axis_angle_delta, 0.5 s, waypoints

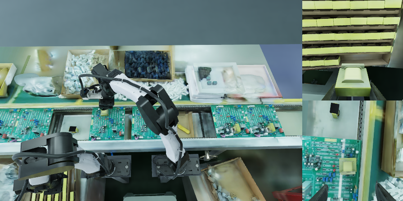R 295 193 101, 3 43 -90, 99 9 8, 64. L -52 398 -46, 1 19 -98, 99 13 3, 43. Camera -118 -26 872, 48 -2 -88, -2 -100 1

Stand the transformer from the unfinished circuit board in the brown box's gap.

right position: -0.7 -0.4 -2.3; rotation: -0.76 0.57 -0.29 3.1; gripper: 6.5
left position: -0.3 -1.7 -6.9; rotation: -0.82 0.28 0.51 3.4; gripper: 0.0
